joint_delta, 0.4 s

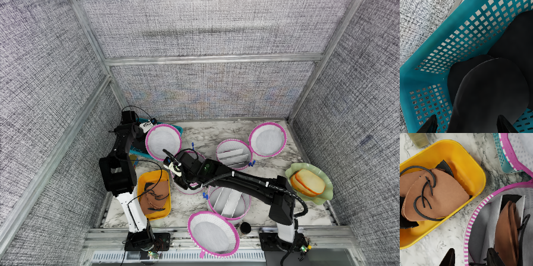R joints 64 113 102 -40 1 0, 236 166 183, 29 55 -78, 89 -45 2, 28. L joints 13 119 103 -37 10 64, 539 399 146, 62 -4 -79, -65 -60 -48, 57. Camera -104 47 903, 64 2 -77, 0 -100 -2

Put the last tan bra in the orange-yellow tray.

R502479500510496506499 L502490497523491499501
